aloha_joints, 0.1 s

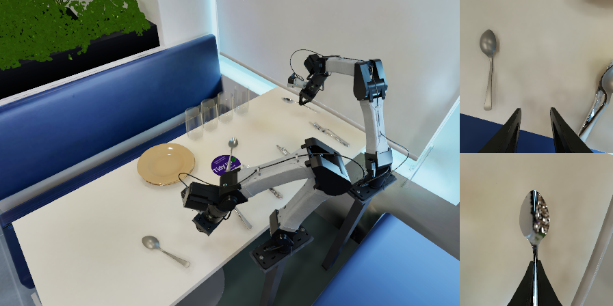R joints -13 126 105 -54 -12 -36, 485 -305 86, 30 14 -94, 41 -91 0, 7. L joints 56 69 40 -41 12 33, 172 418 87, 36 16 -92, 36 -93 -3, 45. Camera -283 630 901, 59 -40 -71, -56 -83 0
[0.970, 1.212, 0.702, -0.710, 0.205, 0.569, 0.48, -0.224, 2.199, 1.841, -0.940, -0.204, -0.620, 0.07]

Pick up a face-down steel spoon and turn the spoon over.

[1.106, 1.361, 0.794, -0.664, 0.297, 0.703, 0.49, -0.218, 2.015, 1.580, -0.859, -0.193, -0.589, 0.00]
